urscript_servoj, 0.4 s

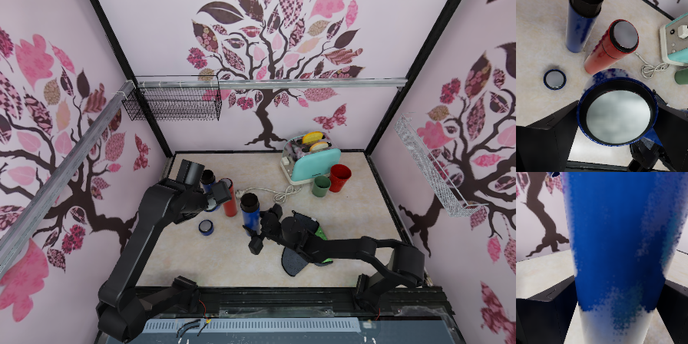R joints 60 93 38 44 2 1, 235 88 173, 52 83 -19, 85 -53 0, 58. L joints -21 67 85 -77 1 -41, 239 213 291, 47 -19 -86, 25 -91 34, 58. Camera -113 51 881, 63 0 -77, -1 -100 -1
servoj([1.0451, 1.6247, 0.6576, 0.7733, 0.0390, 0.0100]) # right
rq_move(82) # right
servoj([-0.3604, 1.1753, 1.4881, -1.3435, 0.0112, -0.7129]) # left
rq_move(82) # left

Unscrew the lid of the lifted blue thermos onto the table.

rq_move(125) # right
servoj([0.0336, 1.5025, 1.2437, -1.1149, 0.0001, -0.4964]) # left
rq_move(125) # left
